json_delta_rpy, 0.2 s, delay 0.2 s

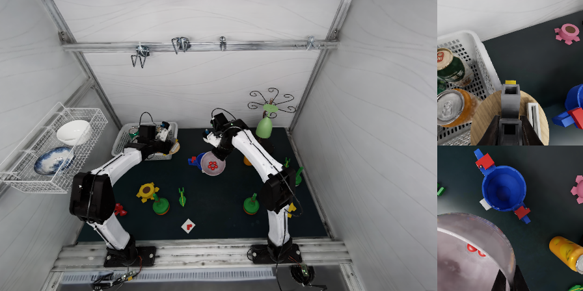R 372 -78 216, 26 18 -95, 76 -65 9, 5. L 485 187 177, 70 -31 -64, -41 -91 -1, 20. Camera -135 -60 882, 65 -1 -76, -2 -100 0

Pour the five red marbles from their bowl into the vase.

{"right": {"position": {"x": 39.1, "y": 10.5, "z": 1.5}, "rotation": {"roll": 2.1, "pitch": -4.8, "yaw": -3.6}, "grip": 0.00}, "left": {"grip": 0.00}}
